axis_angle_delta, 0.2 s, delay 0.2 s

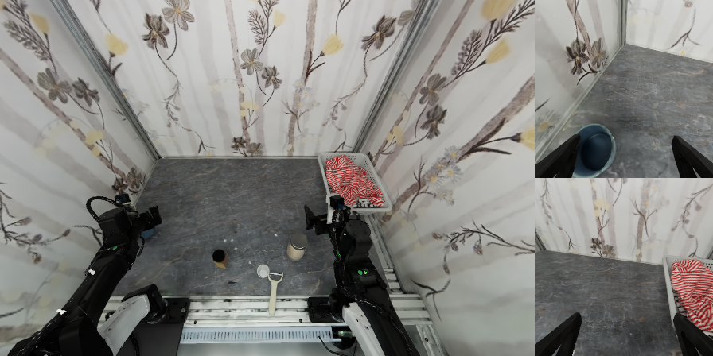R 281 -250 234, 95 23 -19, 24 -97 0, 95. L 302 416 151, 82 29 -49, 35 -94 3, 95. Camera -58 -59 804, 63 -1 -77, -1 -100 1

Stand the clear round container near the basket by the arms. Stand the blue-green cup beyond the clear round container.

right position: -9.1 3.4 -3.2; rotation: -0.33 0.85 0.40 29.9
left position: -7.2 2.2 -3.0; rotation: -0.31 0.86 0.42 21.8
